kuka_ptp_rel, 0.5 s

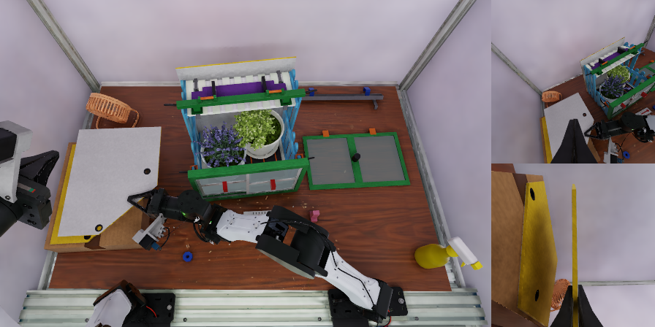R joints 63 140 89 53 -14 -90, 255 306 141, 21 98 3, -1 -3 100, 5. L joints 36 65 120 -88 46 41, 206 297 488, 89 -24 -39, -36 -90 -25, 0. Camera 9 11 875, 42 0 -91, -2 -100 -1

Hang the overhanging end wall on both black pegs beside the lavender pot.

R: PTP_REL {A1 0.04, A2 -0.41, A3 0.12, A4 -0.27, A5 0.08, A6 0.05}
R: GRIP(3.6)
L: PTP_REL {A1 0.00, A2 0.00, A3 0.00, A4 -0.05, A5 0.00, A6 0.00}
